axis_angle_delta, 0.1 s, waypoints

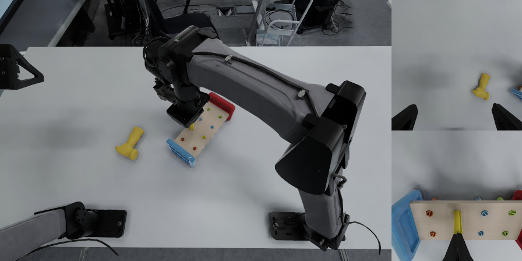R 288 25 116, 0 -1 -100, 80 -60 1, 0. L 273 357 318, 48 1 -88, 2 -100 1, 92. Camera 60 2 563, 40 1 -92, 1 -100 -1

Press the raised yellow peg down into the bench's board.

right position: 0.0 -0.3 0.2; rotation: -0.14 0.95 -0.27 0.6
left position: 0.0 0.0 0.0
